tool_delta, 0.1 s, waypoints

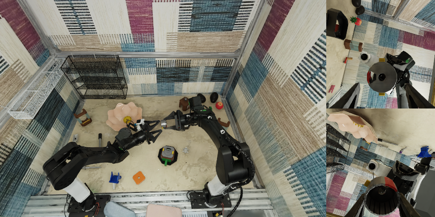R 10 670 455, -91 41 6, 8 33 -94, 48. L -31 678 438, 86 -4 51, -15 -97 18, 67. Camera 893, -1 77 64, 100 1 0

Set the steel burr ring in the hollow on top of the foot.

R499499500501500499489 L500500485499499500499
